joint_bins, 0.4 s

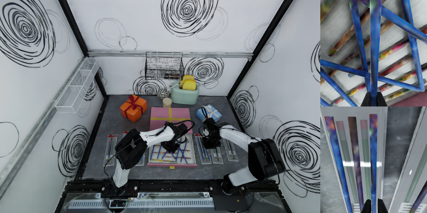R joints 16 88 51 -54 -1 12, 231 -241 43, -2 0 -100, 5 -100 0, 11. L joints -56 111 81 -61 0 -13, 210 20 59, 0 1 -100, -66 -75 0, 6. Camera -117 97 884, 64 -2 -77, -1 -100 2

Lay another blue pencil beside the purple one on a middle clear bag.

170 144 192 82 129 182 27 153 113 140 99 128 69 0
